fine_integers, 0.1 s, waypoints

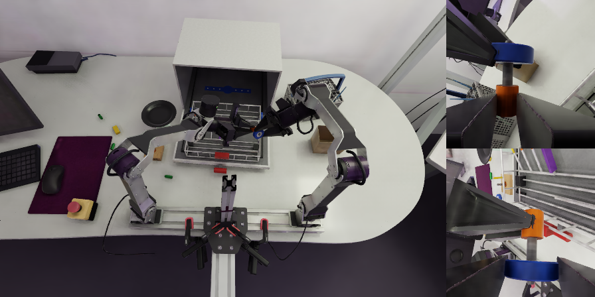R 261 -114 226, -15 78 -61, -1 -62 -79, 40. L 285 -87 211, 13 -94 -31, -49 21 -85, 16. Camera -188 14 920, 48 0 -88, 2 -100 1
26063,-11433,22639,-22328,-685,1711,3950,28546,-8746,21113,7262,-22839,17131,1648

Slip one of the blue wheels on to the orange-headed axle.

26566,-11236,22346,-22352,-687,1695,0,28466,-8756,21353,7190,-22817,17181,0
